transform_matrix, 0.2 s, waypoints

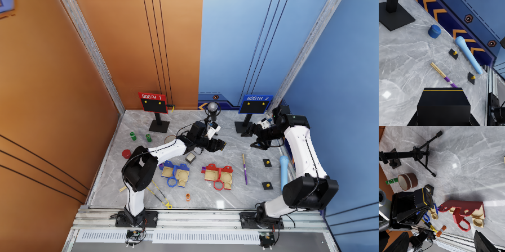R 312 -242 247, 25 55 -80, -37 -71 -60, 74. L 333 -117 163, 14 -88 -46, -73 -40 55, 40. Camera -122 41 892, 63 1 -78, 1 -100 -1
right matrix: 0.896 -0.370 0.247 0.312 -0.444 -0.709 0.548 -0.242 -0.028 -0.601 -0.799 0.247; gripper: 0.074
left matrix: 0.666 -0.733 0.140 0.333 -0.258 -0.402 -0.879 -0.117 0.700 0.549 -0.457 0.163; gripper: 0.040

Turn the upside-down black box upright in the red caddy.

right matrix: 0.863 -0.482 0.151 0.317 -0.436 -0.560 0.705 -0.218 -0.255 -0.674 -0.693 0.253; gripper: 0.073
left matrix: 0.664 -0.710 0.234 0.343 0.003 -0.311 -0.951 -0.112 0.748 0.632 -0.204 0.208; gripper: 0.033
